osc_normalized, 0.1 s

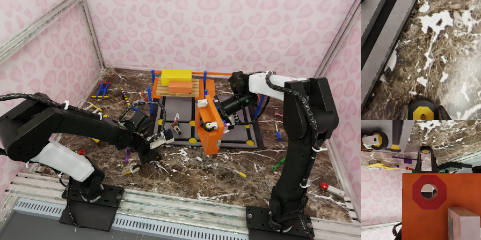R 262 -34 156, -31 82 -49, -93 -37 -3, 31. L 185 125 17, 25 -43 -87, -87 -50 -1, 31. Camera -278 -32 746, 67 10 -74, 15 -99 0

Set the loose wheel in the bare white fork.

[0.000, 0.000, 0.000, 0.000, 0.000, 0.000, 1.00, 0.001, -0.003, 0.015, 0.000, 0.000, 0.000, 1.00]
